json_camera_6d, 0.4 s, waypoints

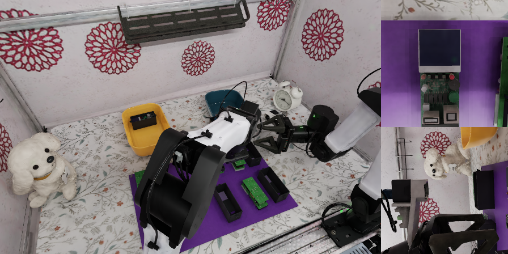R 223 26 715, -100 2 2, 3 76 65, 68. L 102 102 710, -9 43 90, 95 -23 21, 68. Camera 651, 0 -72 -69
{"right": {"position": [0.223, 0.026, 0.715], "rotation": [0.003, -0.646, 0.764, 0.027, 0.763, 0.645], "gripper": 0.068}, "left": {"position": [0.102, 0.102, 0.710], "rotation": [-0.298, -0.872, 0.389, 0.950, -0.232, 0.208], "gripper": 0.068}}

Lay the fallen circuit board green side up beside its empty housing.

{"right": {"position": [0.226, 0.027, 0.702], "rotation": [-0.034, -0.686, 0.727, 0.009, 0.727, 0.686], "gripper": 0.068}, "left": {"position": [0.093, 0.106, 0.720], "rotation": [-0.307, -0.868, 0.389, 0.943, -0.222, 0.248], "gripper": 0.068}}
